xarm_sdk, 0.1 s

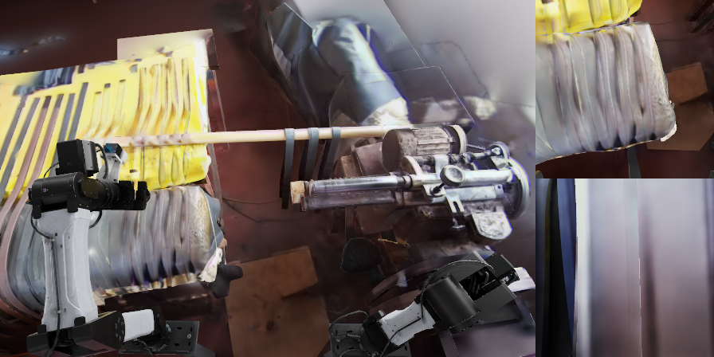R 155 -614 -1, 19 -48 -86, -98 -16 -13, 52. L 277 332 314, 48 -1 -88, -1 -100 0, 95. Camera -104 -37 974, 55 3 -83, 2 -100 -2
right.set_servo_cartesian([155.5, -613.5, -0.6, -171.6, -30.0, -85.0])
right.set_gripper_position(471)
left.set_servo_cartesian([277.1, 332.0, 313.7, 179.7, -28.7, -0.4])
left.set_gripper_position(850)

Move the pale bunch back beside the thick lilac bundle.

right.set_servo_cartesian([152.3, -622.5, 12.0, -172.1, -30.6, -84.8])
right.set_gripper_position(108)
left.set_servo_cartesian([277.1, 331.9, 313.8, 179.7, -28.7, -0.4])
